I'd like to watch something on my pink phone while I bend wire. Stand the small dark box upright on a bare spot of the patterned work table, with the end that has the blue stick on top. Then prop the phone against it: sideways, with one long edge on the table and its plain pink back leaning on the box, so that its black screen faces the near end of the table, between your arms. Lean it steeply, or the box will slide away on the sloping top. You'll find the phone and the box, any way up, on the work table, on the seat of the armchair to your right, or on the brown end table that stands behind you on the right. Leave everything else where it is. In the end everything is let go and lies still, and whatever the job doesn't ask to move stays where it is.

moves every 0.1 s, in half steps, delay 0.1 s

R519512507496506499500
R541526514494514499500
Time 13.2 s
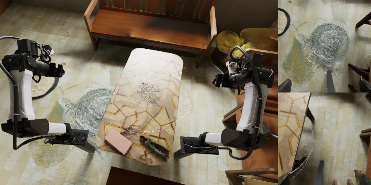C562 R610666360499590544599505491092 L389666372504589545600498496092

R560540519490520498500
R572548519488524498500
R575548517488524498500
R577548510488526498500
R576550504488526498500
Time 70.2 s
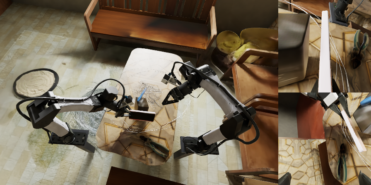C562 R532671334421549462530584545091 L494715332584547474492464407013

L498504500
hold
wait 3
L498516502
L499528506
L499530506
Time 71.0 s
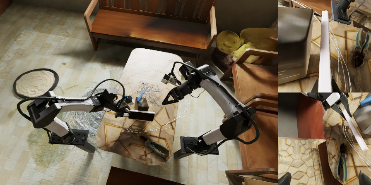C562 R532671334421549462530584545091 L493718333584549474493463407013

L501524504502502500490
L502516502
L502514502
L500512502502502500490
L500512502
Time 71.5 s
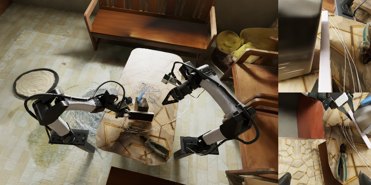C562 R532671334421549462530584545091 L493724334583550475495462408013

L502510502
L503516504
L500514500
L498512498
L498512498
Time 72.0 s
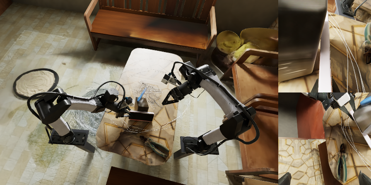C562 R532671334421549462530584545091 L493724334584549474493463407013

L498512498
L498512498
L498512498
L498510498
L498510498
L498510498
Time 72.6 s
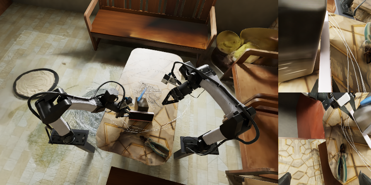C562 R532671334421549462530584545091 L493724334584548474492464407013

L498510498
L498508498
L498508498501500504538
L498508498501500504538
L500504498500500502526
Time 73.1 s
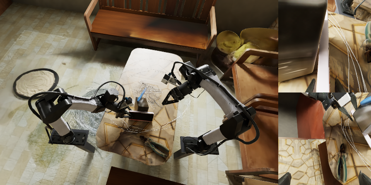C562 R532671334421549462530584545091 L492726334583550474493463407049

L504492499
L504490501
L502490502
L502490502
L486482504
L471472509
L448454514
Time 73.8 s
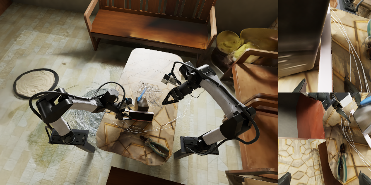C562 R532671334421549462530584545091 L490727334581552474495462408050

L435434522503502493500
L434420518504504489500
L440412516506508487500
L452406514508508487500
L462400518512508484500
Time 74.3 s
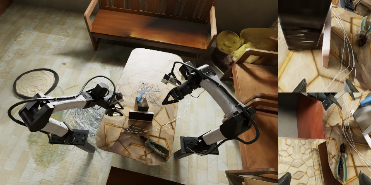C562 R532671334421549462530584545091 L475718338580555474500458409050

L476404518513508482500
L482416515513508482500
L493440509512508484500
L501454506510506486500
L505462505506506487500
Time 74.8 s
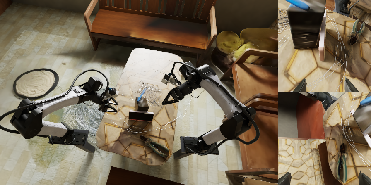C562 R532671334421549462530584545091 L470709339581552474496461408050

L505466505504504489500
L505466505504502489500
L505468505505502491500
L505472503503502491500
L503482504503502493500
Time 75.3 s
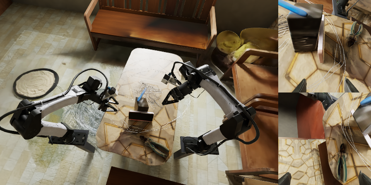C562 R532671334421549462530584545091 L471705340583550474493463407050

L500492500
hold
hold
hold
hold
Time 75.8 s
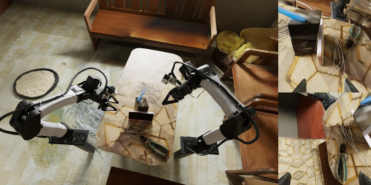C562 R532671334421549462530584545091 L471704340583549474492464407050

hold
hold
hold
hold
hold
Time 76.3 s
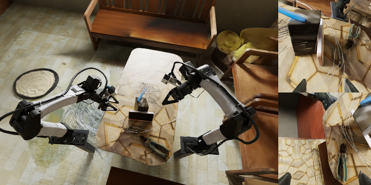C562 R532671334421549462530584545091 L471704340583549474492464407050

hold
hold
hold
hold
hold
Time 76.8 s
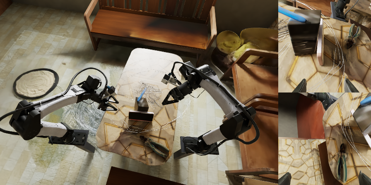C562 R532671334421549462530584545091 L471704340583549474492464407050

done
